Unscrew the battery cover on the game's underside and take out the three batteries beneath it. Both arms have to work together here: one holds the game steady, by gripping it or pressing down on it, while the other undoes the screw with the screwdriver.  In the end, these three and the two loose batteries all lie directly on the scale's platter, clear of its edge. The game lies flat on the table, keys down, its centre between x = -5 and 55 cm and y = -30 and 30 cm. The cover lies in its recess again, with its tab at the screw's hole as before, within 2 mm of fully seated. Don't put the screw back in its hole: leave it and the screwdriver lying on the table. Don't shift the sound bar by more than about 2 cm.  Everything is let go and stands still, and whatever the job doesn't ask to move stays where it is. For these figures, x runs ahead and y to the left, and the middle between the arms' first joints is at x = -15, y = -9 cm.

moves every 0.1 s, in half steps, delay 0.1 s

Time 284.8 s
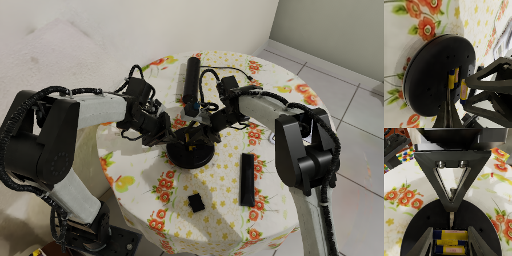C552 R494658371419557486484501599044 L486658371566574512574433511004

R576460522490542478490 L483492496
R584450524492548475490 L485492498
R590446529494554475490 L489492497
R595450532493558473490 L489492497
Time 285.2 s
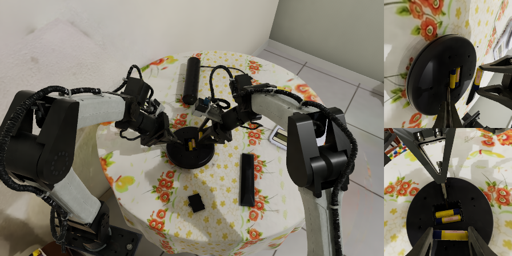C552 R505657374424565496503510599044 L485658371566574512574433511004

R602456536491564473490 L489492497
R607460539491570473490 L489492497
R613462537491576473490 L491492498
R615462539493578473490 L493492498
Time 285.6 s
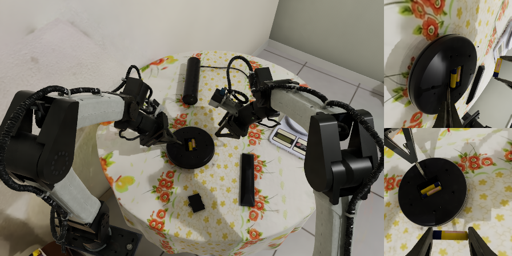C552 R520655378434575511534516593044 L485658371566574511573433512004

R614460541496580474490 L496492499
R616460543498582476490 L498492500
R618462540500582477490 L500492502
R618460540503584479490 L501494504
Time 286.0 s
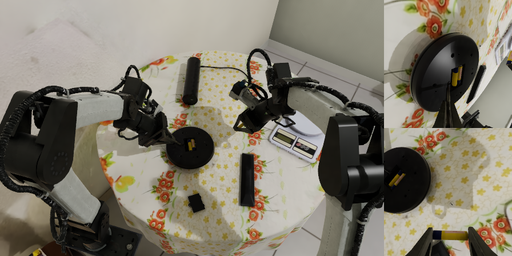C552 R537654384452584526567516573044 L484658370565576510574434513004

R618460540505586480490 L503494503
R620458542508586482490 L503494505
R620456542510586483490 L503494505
R622456541512588483490 L503494505
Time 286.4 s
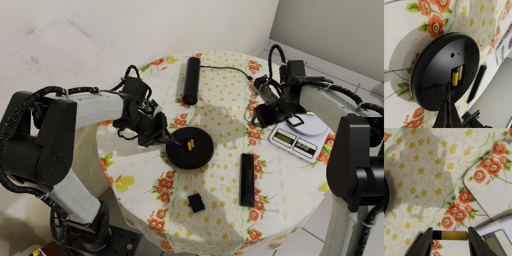C552 R555655389475589537592511537044 L484658370564576510575435513004

R620452544516586483490 L503494505
R617450547520584482490 L503494505
R618448551523576484490 L503494505
R621450556523568484490 L503494505
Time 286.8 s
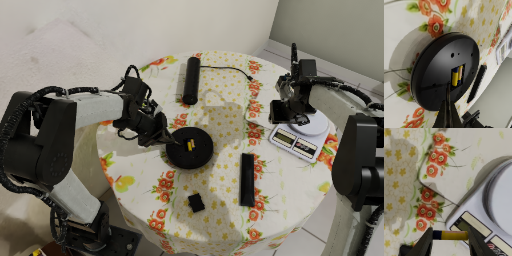C552 R570655392495591542600505500044 L484658370564576510575435514004

R624460557519548487490 L503494505
R627476552515532488490 L503496505
R617488547512518491490 L503496505
R604488546512508491490 L503496505
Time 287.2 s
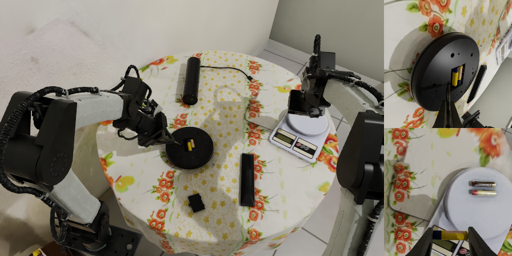C552 R588653399506588546598503480044 L484658370564576510575435513004

R579486550518502489490 L503496503
R558490551522500488490 L503496503
R529512534514498490490 L503498503
R513530519509496494490 L503498503
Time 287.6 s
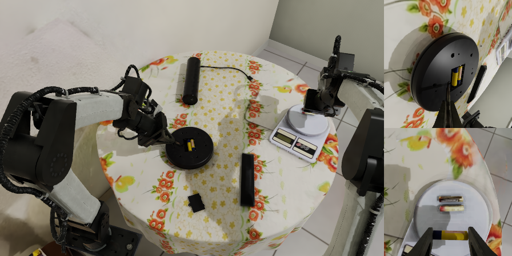C552 R599655403510587549597502477044 L483658370564576511575435513004

R504536509505496495490 L503498503
R503540503501498496490 L503498503
R504534507
R506528507503498495490
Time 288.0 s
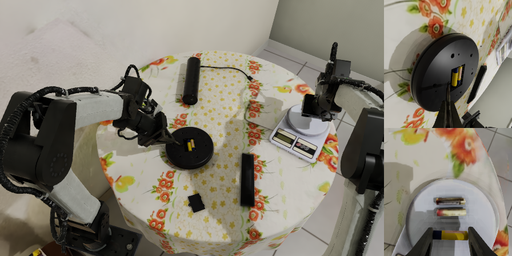C552 R599662402509588547598501478044 L483658370564576511575435513004

R506516507505498495490
R506506509507498494490
R506502509507498494490
R506502507505500495490
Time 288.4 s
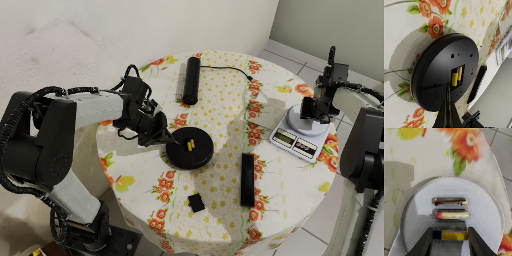C552 R599664402509587548598501478044 L483658370564576511575435513004

R505502505503500495490
R505502505
R505502503
R505502503
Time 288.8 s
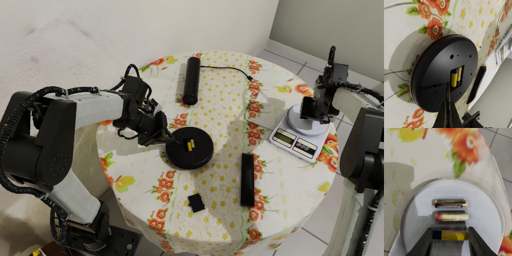C552 R599664403510587549598501479044 L484658370564576511575435513004

R504502501
hold
hold
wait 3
R501502498500500498514
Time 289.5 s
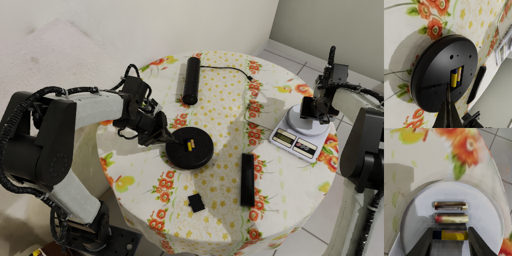C552 R599664404510586550598501479044 L484658370564576511575435513004

hold
R501502498500500500510
R501496504
R501494504
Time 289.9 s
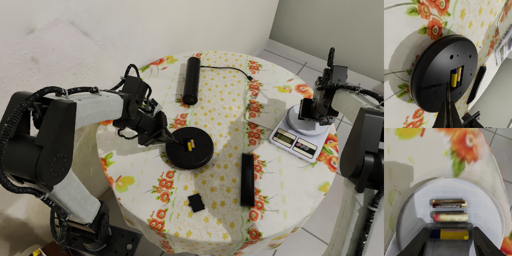C552 R599665403511587548598500479056 L484658370564576511575435513004

R501494504
R501478504
R503462503
R502438501
R500414502
R487414497502490501500
R470426489500480502500
R451444479497466505500
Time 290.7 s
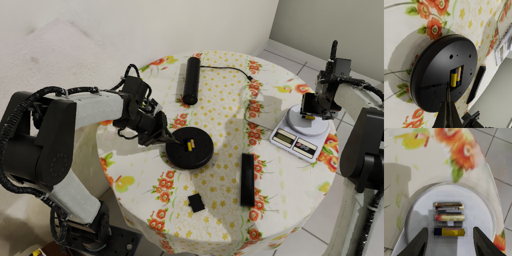C552 R599660403510587548598499481056 L484658370564576511575435513005

R436444477498456507500
R422442478502446508500
R409440476504440509500
R392442472505430513500
